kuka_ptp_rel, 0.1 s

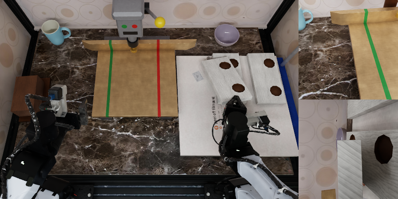R joints 13 63 14 29 29 91, 323 -321 147, 90 -31 -30, -33 -5 -94, 18. L joints -18 41 37 -22 -11 -5, 280 247 248, 90 -9 -42, -10 -100 0, 91. Camera -6 -15 942, 39 1 -92, 0 -100 -1

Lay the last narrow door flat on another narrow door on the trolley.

R: PTP_REL {A1 0.37, A2 2.75, A3 -0.50, A4 2.61, A5 0.70, A6 0.39}
R: GRIP(0.0)
L: GRIP(92.4)
